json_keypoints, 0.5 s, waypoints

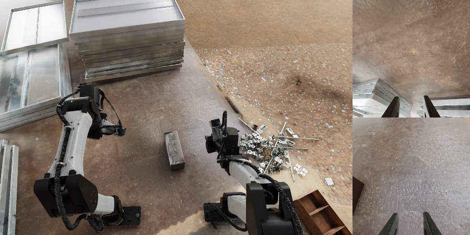R 315 -185 103, 77 26 -59, 27 -96 -7, 30. L 290 298 221, 22 24 -95, -97 16 -18, 28. Camera -105 -18 881, 57 -1 -82, -3 -100 0
{"right": {"points": [223.2, -215.6, 173.8, 308.4, -160.9, 104.8, 321.8, -208.4, 101.5]}, "left": {"points": [264.1, 268.9, 334.9, 267.0, 301.6, 216.9, 313.9, 293.8, 225.8]}}

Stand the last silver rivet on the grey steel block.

{"right": {"points": [211.9, -211.8, 130.8, 286.1, -130.0, 77.6, 313.9, -171.8, 75.8]}, "left": {"points": [267.5, 294.3, 354.2, 278.7, 318.6, 234.6, 326.1, 313.5, 248.2]}}
